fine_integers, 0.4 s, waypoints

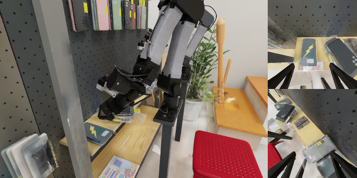R 268 -122 227, 40 49 -77, 77 -64 -1, 91. L 223 392 139, 76 -2 -65, -1 -100 1, 92. Camera -101 809 448, 40 -83 -39, -90 -43 -1
26787,-12248,22728,-24570,-11469,-8751,9150,22321,39227,13948,28406,-105,13084,9158

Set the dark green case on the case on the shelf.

done
